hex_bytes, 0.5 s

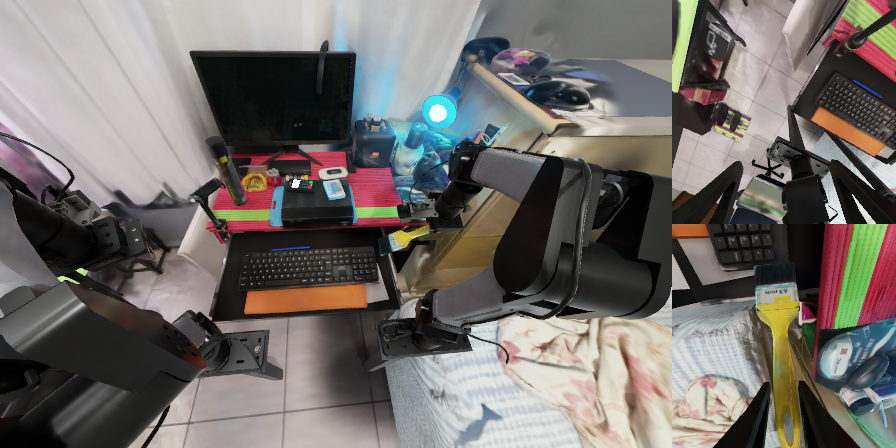R 286 478 368, 4 99 17, 1 -17 99, 32. L -365 364 172, -10 99 14, 82 0 57, 92. Camera 570, 3 79 61, 100 -4 0

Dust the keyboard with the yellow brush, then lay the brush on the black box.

8876757F67FB7F27FCFFF800800800800800800000
